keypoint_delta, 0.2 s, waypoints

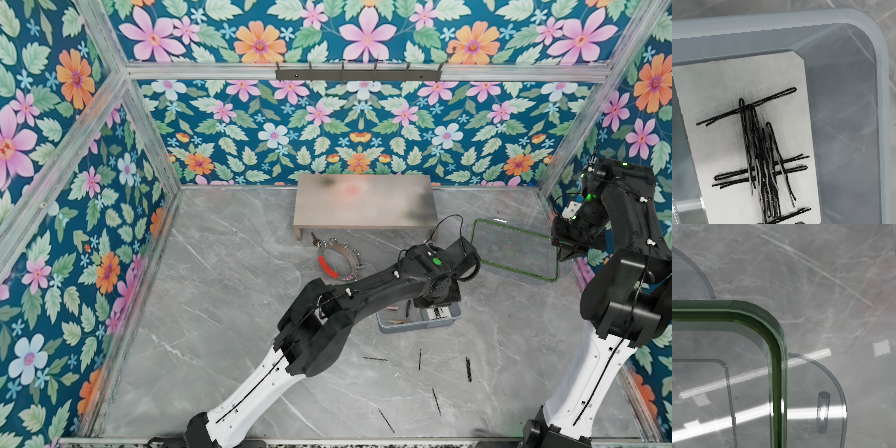R 512 731 499, -1 100 -2, 94 0 -34, 1. L 240 823 441, 28 93 25, 96 -29 1, 12. Camera 886, 0 78 63, 100 0 0

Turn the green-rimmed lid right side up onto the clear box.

R486499493504501500495501504 L442428483577457501510507501
